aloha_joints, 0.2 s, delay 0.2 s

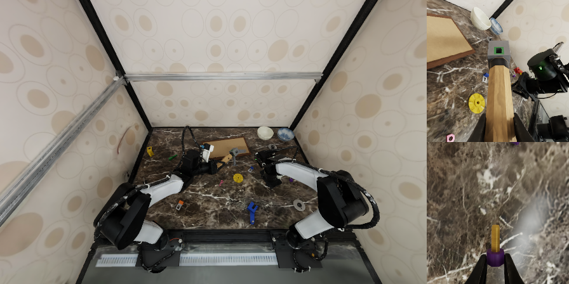R joints 21 95 55 -52 19 89, 263 -258 48, 8 -30 -95, -93 -35 3, 17. L joints -30 87 39 25 34 -36, 313 19 172, 39 -87 -32, -49 -48 72, 28. Camera -55 64 799, 63 -1 -77, -1 -100 0
[-0.520, 1.522, 0.685, 0.435, 0.592, -0.628, 0.29, 0.367, 1.651, 0.963, -0.903, 0.330, 1.560, 0.18]

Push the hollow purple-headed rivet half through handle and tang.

[-0.586, 1.525, 0.711, 0.379, 0.435, -0.463, 0.00, 0.370, 1.624, 0.976, -0.926, 0.333, 1.565, 0.00]
